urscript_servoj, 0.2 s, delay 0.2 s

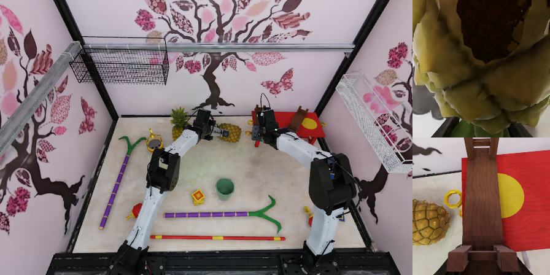R joints 16 113 86 -20 16 18, 521 -200 136, 71 -9 -70, -13 -99 0, 48. L joints -23 151 130 -19 4 85, 627 24 49, 68 -36 -64, -63 18 -76, 53. Camera -118 65 880, 63 -1 -77, -1 -100 0
servoj([0.2792, 1.9689, 1.5030, -0.3505, 0.2863, 0.3128]) # right
rq_move(122) # right
servoj([-0.3946, 2.6436, 2.2769, -0.3306, 0.0636, 1.4829]) # left
rq_move(107) # left

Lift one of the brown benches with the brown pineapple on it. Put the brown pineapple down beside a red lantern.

servoj([0.2799, 1.9688, 1.4970, -0.3537, 0.2849, 0.3142]) # right
rq_move(247) # right
servoj([-0.3928, 2.6453, 2.2740, -0.3230, 0.0765, 1.4844]) # left
rq_move(255) # left
